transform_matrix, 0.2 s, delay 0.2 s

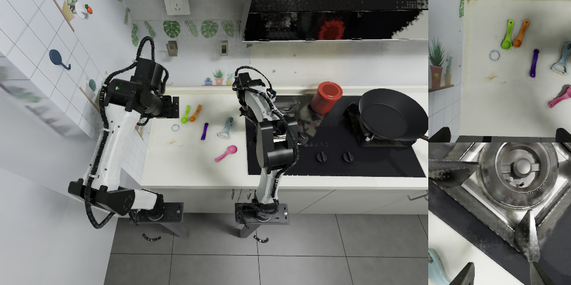R 370 -205 119, 18 -36 -92, -77 -64 10, 51. L 275 152 303, 48 -1 -88, 1 -100 2, 94. Camera -168 -45 887, 48 3 -88, 2 -100 -2
right matrix: 0.617 -0.765 0.184 0.370 -0.683 -0.636 -0.358 -0.205 0.391 0.095 -0.915 0.119; gripper: 0.051
left matrix: 0.878 0.012 0.479 0.275 0.019 -1.000 -0.008 0.152 0.479 0.016 -0.878 0.303; gripper: 0.094

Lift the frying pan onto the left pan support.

right matrix: 0.434 -0.862 0.262 0.347 -0.741 -0.507 -0.440 -0.264 0.512 -0.003 -0.859 0.142; gripper: 0.052
left matrix: 0.877 0.012 0.480 0.275 0.018 -1.000 -0.008 0.152 0.479 0.016 -0.877 0.303
